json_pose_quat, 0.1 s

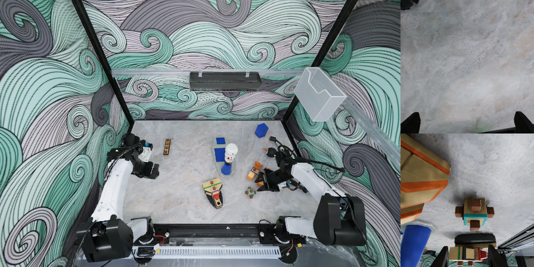R 198 -229 80, 3 49 -87, -100 1 -3, 39. L 228 314 169, 25 -5 -97, -17 -98 0, 98. Camera -138 68 869, 66 -1 -75, 0 -100 0
{"right": {"position": [0.198, -0.229, 0.080], "rotation": [0.190, -0.684, 0.684, 0.168], "gripper": 0.039}, "left": {"position": [0.228, 0.314, 0.169], "rotation": [0.013, 0.988, -0.086, 0.126], "gripper": 0.098}}

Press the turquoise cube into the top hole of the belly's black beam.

{"right": {"position": [0.190, -0.224, 0.078], "rotation": [0.182, -0.683, 0.684, 0.181], "gripper": 0.037}}
